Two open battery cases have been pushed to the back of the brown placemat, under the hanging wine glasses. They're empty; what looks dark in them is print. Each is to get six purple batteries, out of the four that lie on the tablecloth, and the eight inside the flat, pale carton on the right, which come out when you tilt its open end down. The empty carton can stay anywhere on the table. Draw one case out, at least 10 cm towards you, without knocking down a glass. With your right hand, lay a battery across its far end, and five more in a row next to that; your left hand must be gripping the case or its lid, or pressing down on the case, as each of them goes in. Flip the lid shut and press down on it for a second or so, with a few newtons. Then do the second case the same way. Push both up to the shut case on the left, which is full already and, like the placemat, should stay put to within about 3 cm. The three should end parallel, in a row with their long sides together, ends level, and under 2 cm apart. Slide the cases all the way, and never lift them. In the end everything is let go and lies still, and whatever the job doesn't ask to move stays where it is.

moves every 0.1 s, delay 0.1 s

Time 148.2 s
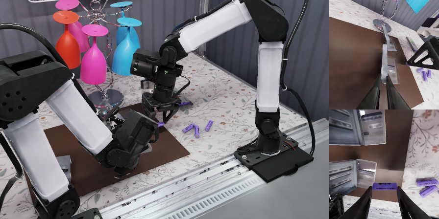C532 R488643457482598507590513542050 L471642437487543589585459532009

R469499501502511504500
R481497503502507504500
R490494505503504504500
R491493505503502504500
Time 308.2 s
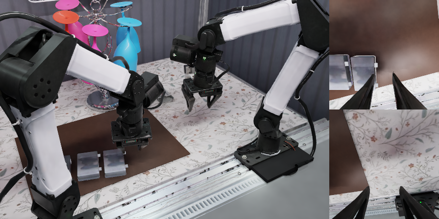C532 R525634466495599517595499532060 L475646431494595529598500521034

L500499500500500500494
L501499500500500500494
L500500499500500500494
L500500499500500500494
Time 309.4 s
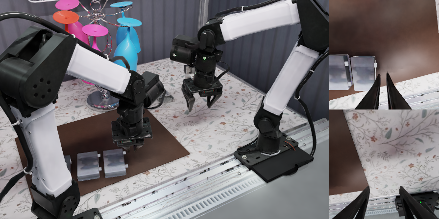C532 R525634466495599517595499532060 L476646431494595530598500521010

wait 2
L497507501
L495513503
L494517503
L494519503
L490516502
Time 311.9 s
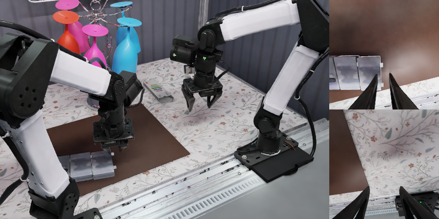C532 R525634466495599517595499532060 L463642428493595529598501521029

L473465473494502501517
L474463482498502499526
L478461491503502497517
L488472498502502497509
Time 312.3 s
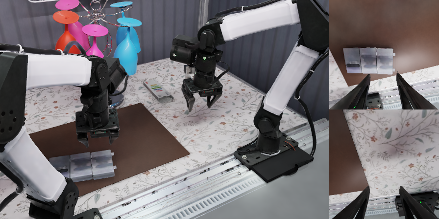C532 R525634466495599517595499532060 L453631422492595529597501524062

L497484499501503498500
L503495500498504499500
L504498501498503499500
L505497503499502498500
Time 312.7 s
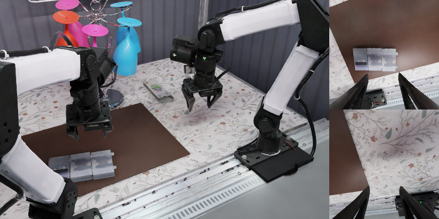C532 R525634466495599517595499532060 L451628421492595530597501523062

L505497504
L504497504
L503498503
L501499502
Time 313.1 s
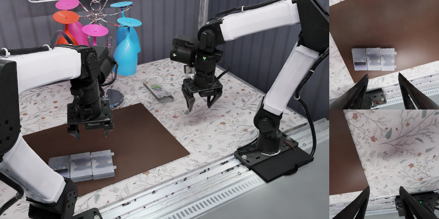C532 R525634466495599517595499532060 L453627422494595529598500521062

hold
hold
hold
hold
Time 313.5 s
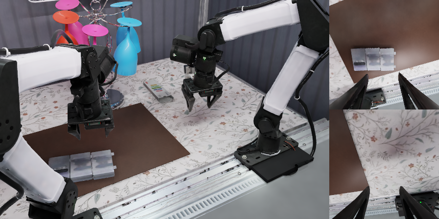C532 R525634466495599516595499532060 L453627422494596529598500521062

hold
hold
hold
hold
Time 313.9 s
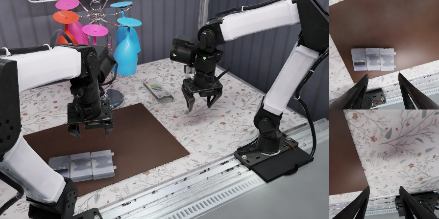C532 R525634466495599516595499532060 L453627422494596529598500521062

hold
hold
hold
hold
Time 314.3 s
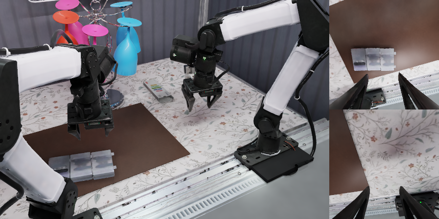C532 R525634466495599516595499532060 L453627422494596529598500521062

hold
hold
hold
hold
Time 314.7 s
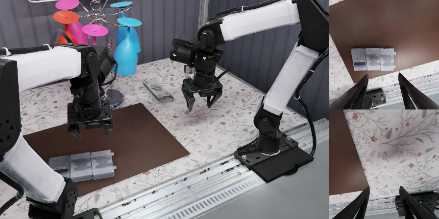C532 R525634466495599516595499532060 L453627422494596529598500521062

done
